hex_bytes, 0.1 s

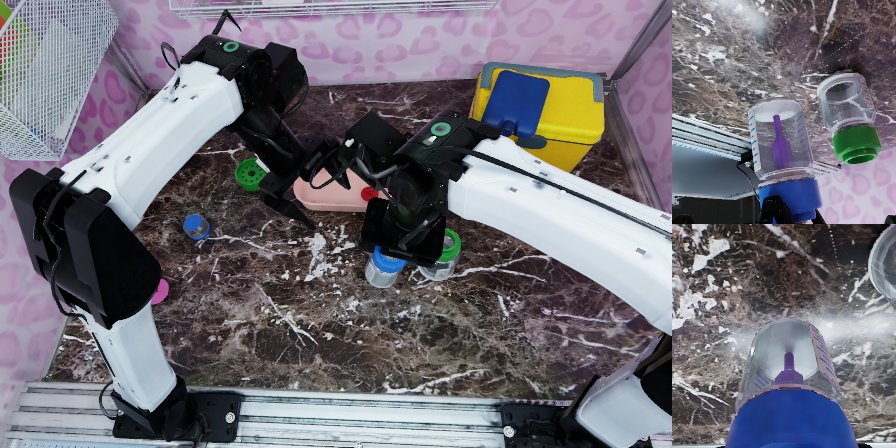R 38 535 228, -14 99 2, 96 14 -24, 52. L -57 508 301, 49 82 -30, 65 -11 75, 81. Camera 699, -7 88 46, 100 8 0

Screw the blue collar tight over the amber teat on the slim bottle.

8168237C982481B729E1B79884E8567EC7577961DB
